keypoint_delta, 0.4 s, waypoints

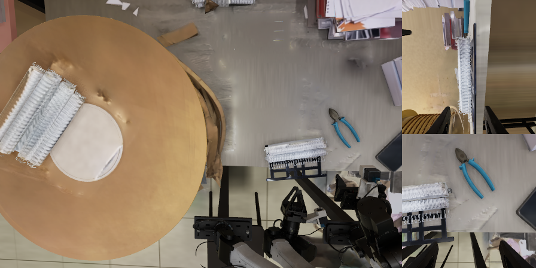R 374 804 -220, 1 85 52, 100 -3 3, 75. L 242 902 -298, 15 5 99, -1 100 -5, 41. Camera 917, -10 99 -11, 99 10 0

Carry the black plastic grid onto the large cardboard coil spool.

R547484511481502486489506502 L515501520478506503481497504
